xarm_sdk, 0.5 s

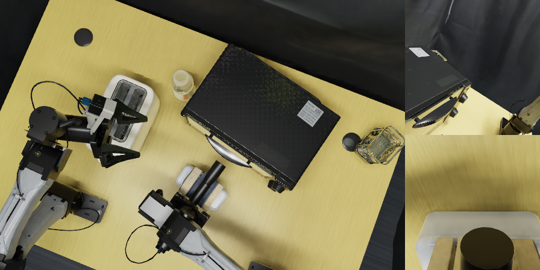R 116 -4 113, 15 -7 -99, 25 97 -3, 61. L 246 159 364, 26 -97 -1, -84 -23 49, 91. Camera 229 2 1216, 8 3 -100, 37 -93 0
right.set_servo_cartesian([115.8, -3.8, 113.4, -178.5, 9.3, 165.9])
right.set_gripper_position(559)
left.set_servo_cartesian([245.6, 159.0, 364.4, 90.8, -61.0, 14.1])
left.set_gripper_position(843)

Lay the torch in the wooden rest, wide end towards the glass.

right.set_servo_cartesian([106.7, 4.0, 189.1, -179.4, 10.2, 165.7])
right.set_gripper_position(570)
left.set_servo_cartesian([245.4, 158.8, 364.4, 90.8, -60.9, 14.2])
left.set_gripper_position(850)
